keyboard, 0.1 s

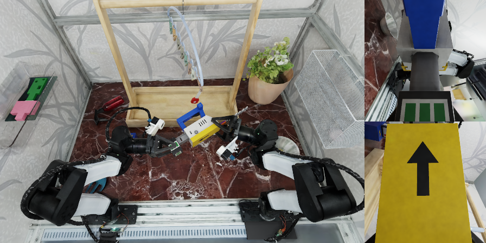R 102 634 417, -94 -7 34, -1 -98 -22, 73. L -52 657 334, 100 0 -5, -1 -98 -22, 44. Camera 867, -2 83 56, 100 3 0

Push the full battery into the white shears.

R> d1 w2 x41 L> d1 w1 x44
